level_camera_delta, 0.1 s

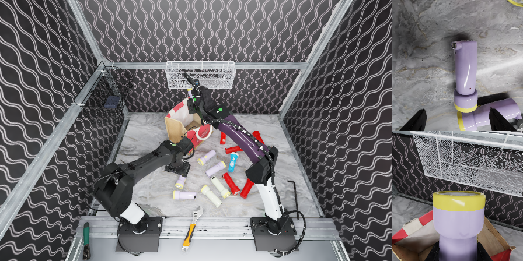R -9 535 626, -26 39 88, 96 -2 29, 36. L -89 789 362, 2 100 9, 95 1 -31, 70. Camera 891, 0 78 63, 100 0 0

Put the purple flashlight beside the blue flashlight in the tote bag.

R488518518502492502464 L500500500500500500499
